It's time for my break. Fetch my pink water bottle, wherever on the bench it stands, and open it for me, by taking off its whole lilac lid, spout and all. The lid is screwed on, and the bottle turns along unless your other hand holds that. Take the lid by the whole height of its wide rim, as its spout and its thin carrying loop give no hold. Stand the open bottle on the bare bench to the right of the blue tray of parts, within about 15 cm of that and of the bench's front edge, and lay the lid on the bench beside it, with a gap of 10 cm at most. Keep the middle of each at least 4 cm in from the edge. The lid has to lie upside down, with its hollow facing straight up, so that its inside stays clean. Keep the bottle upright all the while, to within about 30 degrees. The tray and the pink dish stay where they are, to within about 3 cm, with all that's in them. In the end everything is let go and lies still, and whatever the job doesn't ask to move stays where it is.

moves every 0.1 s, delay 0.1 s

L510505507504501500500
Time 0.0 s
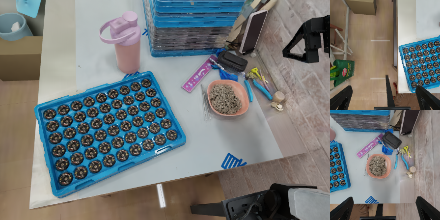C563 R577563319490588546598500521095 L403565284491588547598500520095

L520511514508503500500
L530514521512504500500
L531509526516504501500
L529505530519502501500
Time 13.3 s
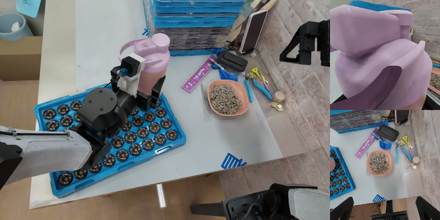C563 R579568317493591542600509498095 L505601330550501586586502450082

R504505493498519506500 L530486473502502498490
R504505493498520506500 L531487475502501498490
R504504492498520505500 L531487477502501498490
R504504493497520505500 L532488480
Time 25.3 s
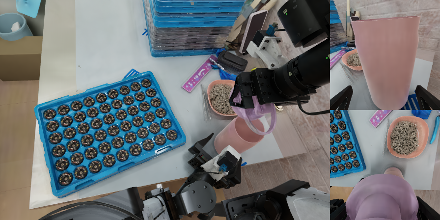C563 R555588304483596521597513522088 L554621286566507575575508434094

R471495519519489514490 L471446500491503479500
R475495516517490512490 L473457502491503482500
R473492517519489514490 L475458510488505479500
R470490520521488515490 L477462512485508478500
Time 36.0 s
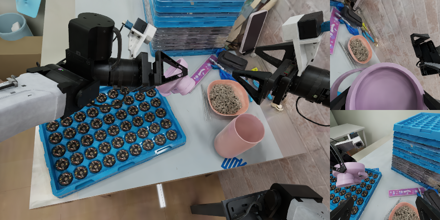C563 R553572320431535563568502573094 L517589318594527520533414461088

R534500491488505488500 L509522495512506516490
R531497492490505489500 L508520497511506515490
R517499490493501492500 L510520497513507516490
R504503487495498496500 L510522497515507518490
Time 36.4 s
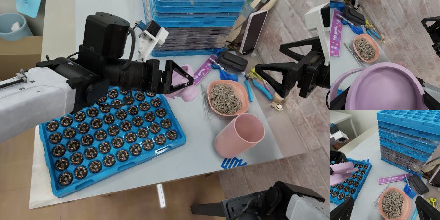C563 R564571321441547565575501566094 L520593317591537518541425449088

R499503489497497498500 L511524496517508520490
R499499492 L512525495517509521490
R499497494 L511526496518509521490
R499496495 L510527497518508522490
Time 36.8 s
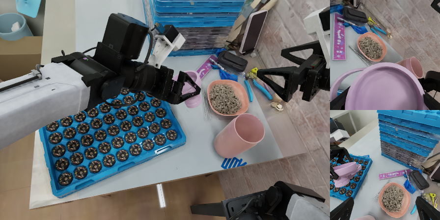C563 R565573319441551563574502567094 L525597316585549519548442434088

R499495496 L510529496518508522490
R499495497 L511530497518509522490
R499497498 L514534497517510522490
R498498498 L515538498517511522490
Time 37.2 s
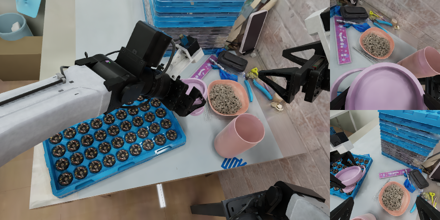C563 R565572318442552563574501568094 L529603315576561522550466421088

R498498499 L517544497514511521490
R498498499 L516545497512511520490
R499498499 L510535498508508515490
L508530498507507512490
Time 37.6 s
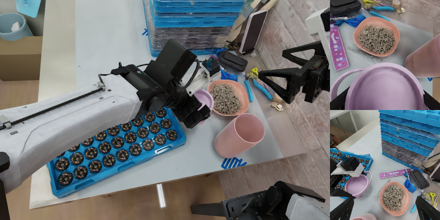C563 R565572318441551562573501568094 L537616313566572523544488411088

L507525499505506510490
L509522500505506508490
L509522498503505508490
L506522495502504507490
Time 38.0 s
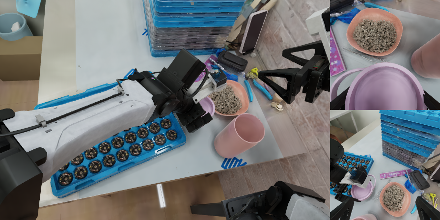C563 R565572318441551562573501568094 L539621314562575524541496409088

L504519496501503505490
L502517497500502504490
L501515498500502503490
L501515499
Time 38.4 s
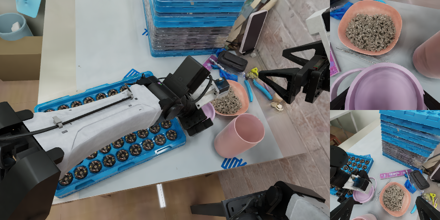C563 R565572318441551562573501568094 L540626313559577523538499408088

L502514499
L502515499
L502513499
L502511498
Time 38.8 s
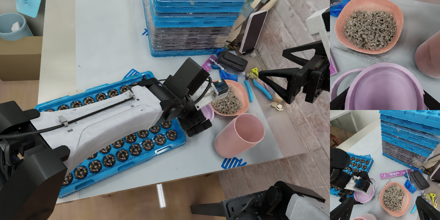C563 R565572318441551562573501568094 L540627313559577523538499407088

L501510497
L501510497
L500510497
L500511496
